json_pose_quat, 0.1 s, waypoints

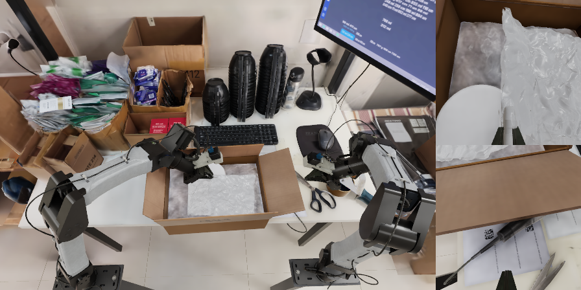R 268 -352 145, 10 69 -72, 99 -16 -2, 0. L 287 -19 152, -4 -69 -73, -99 -5 11, 8. Camera -96 -46 911, 55 0 -83, -3 -100 -1
{"right": {"position": [0.268, -0.352, 0.145], "rotation": [0.248, -0.710, -0.597, -0.279], "gripper": 0.000}, "left": {"position": [0.287, -0.019, 0.152], "rotation": [0.289, 0.686, -0.626, 0.231], "gripper": 0.008}}

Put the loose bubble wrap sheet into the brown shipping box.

{"right": {"position": [0.271, -0.348, 0.145], "rotation": [0.256, -0.713, -0.589, -0.282]}, "left": {"position": [0.291, -0.019, 0.150], "rotation": [0.297, 0.683, -0.625, 0.231], "gripper": 0.000}}
